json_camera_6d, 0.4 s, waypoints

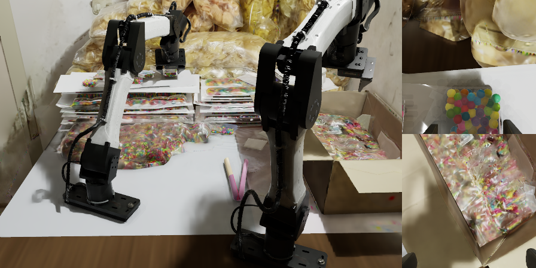R 319 -118 899, 21 56 80, 91 18 -37, 94. L -111 -227 1392, -8 42 90, 99 -5 11, 53. Camera 642, 0 -88 -48
{"right": {"position": [0.319, -0.118, 0.899], "rotation": [0.354, -0.805, 0.476, 0.911, 0.183, -0.369], "gripper": 0.094}, "left": {"position": [-0.111, -0.227, 1.392], "rotation": [-0.094, -0.904, 0.417, 0.993, -0.052, 0.110], "gripper": 0.053}}

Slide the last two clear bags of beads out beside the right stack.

{"right": {"position": [0.319, -0.118, 0.899], "rotation": [0.355, -0.805, 0.475, 0.911, 0.184, -0.369], "gripper": 0.094}, "left": {"position": [-0.115, -0.245, 1.373], "rotation": [-0.085, -0.917, 0.390, 0.993, -0.045, 0.111], "gripper": 0.054}}
